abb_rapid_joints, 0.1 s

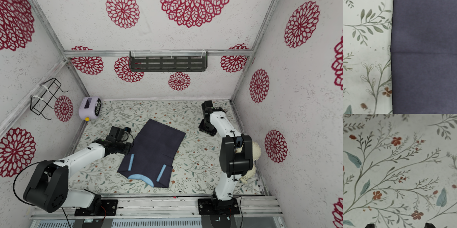R joints 4 104 84 -59 7 34, 377 -296 111, 20 -13 -97, -51 -86 1, 41. L joints -20 83 44 -24 0 -1, 308 195 60, 45 -16 -88, -32 -95 1, 37. Camera -130 -67 875, 65 -1 -76, -1 -100 0
T_ROB_R: MoveAbsJ [4.3,104.5,83.7,-59.4,7.4,34.3], vmax, fine, tool0;
T_ROB_R: g_MoveTo 41.3;
T_ROB_L: MoveAbsJ [-19.8,82.6,44.2,-24.1,0.1,-1.1], vmax, fine, tool0;
T_ROB_L: g_MoveTo 37.0;

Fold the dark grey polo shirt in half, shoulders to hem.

T_ROB_R: g_MoveTo 41.9;
T_ROB_L: MoveAbsJ [-20.0,83.4,44.7,-23.6,-0.6,-1.5], vmax, fine, tool0;
T_ROB_L: g_MoveTo 37.8;
